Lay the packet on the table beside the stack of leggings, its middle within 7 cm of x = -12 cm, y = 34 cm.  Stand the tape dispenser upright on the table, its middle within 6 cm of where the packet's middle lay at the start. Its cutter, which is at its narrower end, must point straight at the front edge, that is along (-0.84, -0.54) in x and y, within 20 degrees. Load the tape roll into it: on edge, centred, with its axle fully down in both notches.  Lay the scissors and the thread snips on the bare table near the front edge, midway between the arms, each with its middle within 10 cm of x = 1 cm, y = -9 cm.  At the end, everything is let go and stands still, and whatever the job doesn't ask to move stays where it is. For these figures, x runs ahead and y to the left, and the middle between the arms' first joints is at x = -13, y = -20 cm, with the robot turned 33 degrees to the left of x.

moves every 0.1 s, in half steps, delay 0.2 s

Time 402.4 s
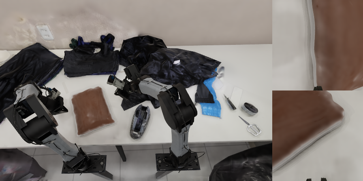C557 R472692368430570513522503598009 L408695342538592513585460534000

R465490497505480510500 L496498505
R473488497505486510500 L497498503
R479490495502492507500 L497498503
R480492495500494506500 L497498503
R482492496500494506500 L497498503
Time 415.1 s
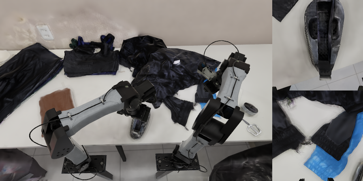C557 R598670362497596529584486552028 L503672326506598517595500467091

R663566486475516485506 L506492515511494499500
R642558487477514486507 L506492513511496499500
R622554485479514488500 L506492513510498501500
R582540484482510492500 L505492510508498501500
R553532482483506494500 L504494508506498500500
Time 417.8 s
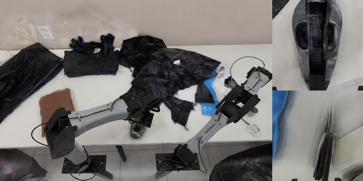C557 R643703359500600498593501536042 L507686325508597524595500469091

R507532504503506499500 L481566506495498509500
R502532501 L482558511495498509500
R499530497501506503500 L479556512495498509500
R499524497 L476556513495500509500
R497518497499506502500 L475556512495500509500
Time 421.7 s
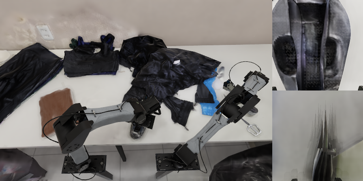C557 R645710360500600498595501531042 L510698329508597524596499470091

L485492506499502502500
L485492506
L487492502
L489492501
L489492501
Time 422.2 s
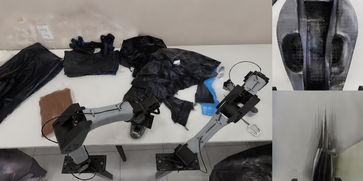C557 R645710360500600498595501531042 L508698329506597523595501470091

L489492501
L489492501
L492494499
L494498498
L494502498
L496504499
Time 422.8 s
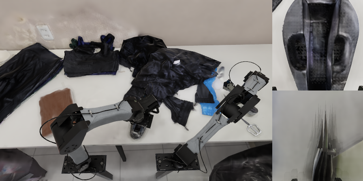C557 R645710360500600498595501531042 L507696329507597524595501470091

L497504497
L499504497
L499504497
L499504497
L497504497
L497504497
L499504497
L499502497
L498506499
L498510499499500504500
L499518502
L501524504
L500534506
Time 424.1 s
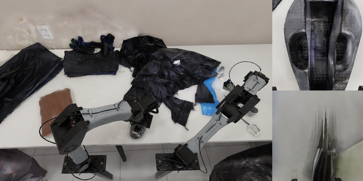C557 R645710360500600498595501532042 L507697329506597523595501470091

L501542509
L501546511
L501548511
L501542509
L501538509
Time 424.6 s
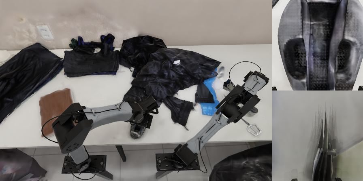C557 R645710360500600498595501532042 L507701330507597524595500470091

L500532506497500503500
L500528506
L501524504
L501522503
L501520503
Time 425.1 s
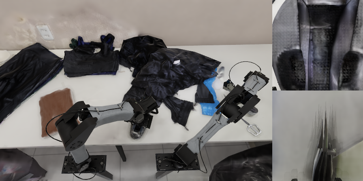C557 R645710360500600498595501532042 L508704331507597523595500470091

L501518503
L501518503
L501518503
L499514502
L499506502
hold
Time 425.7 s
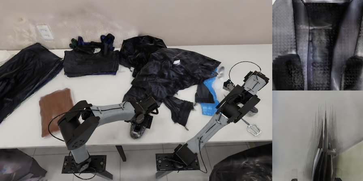C557 R645710360500600498595501532042 L508706332506597522595501470091

hold
hold
R500500500500500500468 L500500500501500498469
R500500500500500500468 L500500500501500498469
R500500500500500500485 L496500501501500503480
R500500500500500500490 L496500499501500503480
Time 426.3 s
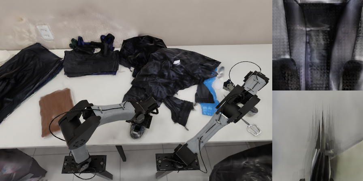C557 R645710360500600498595501532023 L508706332507597522595500470080

R500500500500500500490 L496500499502500501480
R500500500500500500490
R502486501501500496490 L499486502
R504472501504500495490 L502472505503498497490
R507436504510500489490 L490438509503496497490
R510402508515500482490 L478404514503494497490
R481370512518498479490 L429406535506484496490
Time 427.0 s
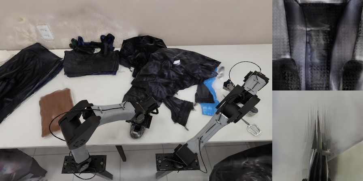C557 R645711360500600498595501532020 L508706331506597522595501469081

R451350519520498477490 L401418566513478487490
R398368520518500483490 L380432579517476482490
R356398527514500490490 L362454569512480489490
R329426524507502498490 L369468561511486491490
R328438521506506502490 L380468560511490491490
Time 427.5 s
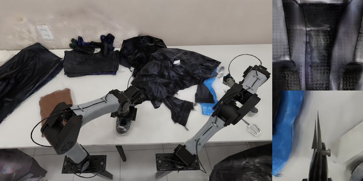C557 R634694360507600505594492533020 L484699338498598518599504486081

R330440514508510503490 L386466560514494490490
R330440507508514503490 L388464561516496491490
R326446495508514503490 L393468559515498493490
R324454488507516504490 L396472555515500494490
R322464475505516504490 L433490547515504494490
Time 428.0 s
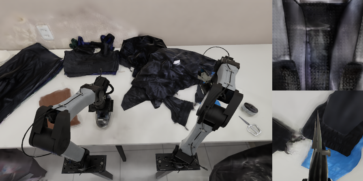C557 R598687363503600505593495537020 L454700347496599516600503502081

R324472469503516503490 L465508539513510494490
R328480458503518503490 L497520528510512495490
R333488451503518503490 L509522518506510494490
R338494442503520503490 L511514518508506494490
R341500439504520501490 L509506522510504495490
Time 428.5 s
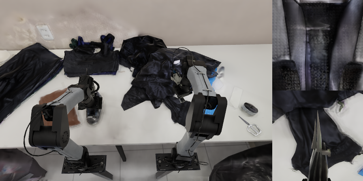C557 R560685358501600502593498538020 L441705352496598519600503503081

R344506436504522501490 L511506523510502495490
R349510435504524499490 L512508525508502494490
R352514432504524499490 L511508523508502496490
R352518432506526500490 L511508523508502496490
R355526431504526499490 L511508523508502496490
